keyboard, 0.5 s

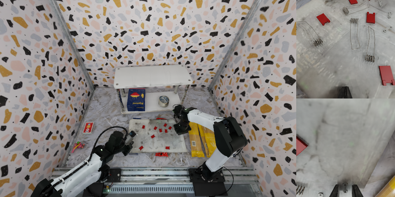R 239 821 383, 1 100 -3, 97 -1 25, 18. L -93 805 305, 55 69 48, 66 -1 -75, 0. Camera 864, 1 76 65, 100 -1 0

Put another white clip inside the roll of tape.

R> a6 r28 w13 i7 j3 x17
